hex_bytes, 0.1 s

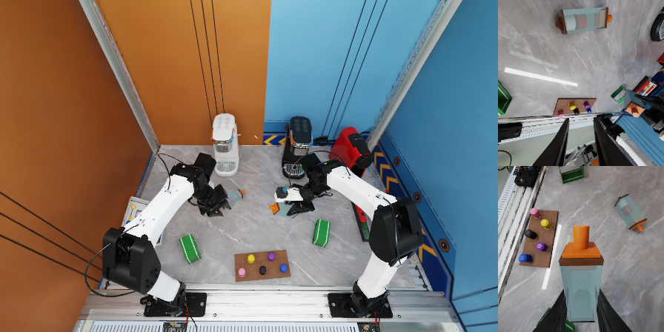R 146 743 413, -56 82 -13, -19 3 98, 36. L -89 706 390, 43 90 3, 81 -40 43, 34. Camera 877, 0 76 64, 100 0 0

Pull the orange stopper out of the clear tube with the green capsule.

7FE80A7F680182A7FAFFF7A488E81E7C97F37E2A65
